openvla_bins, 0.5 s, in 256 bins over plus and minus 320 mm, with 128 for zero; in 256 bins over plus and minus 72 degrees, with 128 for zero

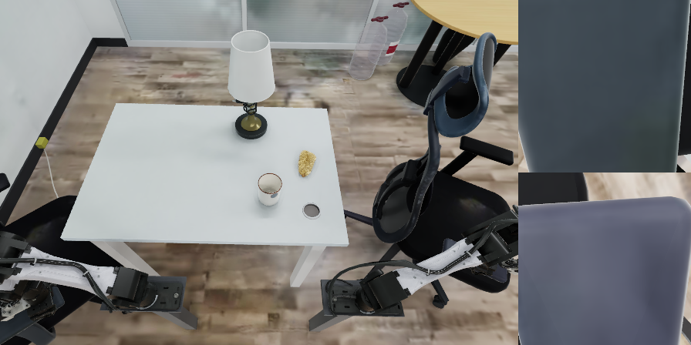R 790 331 1047, 19 64 75, -50 72 -48, 67. L -698 435 951, -21 64 74, -54 -71 46, 68. Camera 883, 2 -55 -83

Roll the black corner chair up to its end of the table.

120 120 133 129 134 138 70 120 115 137 129 138 149 77
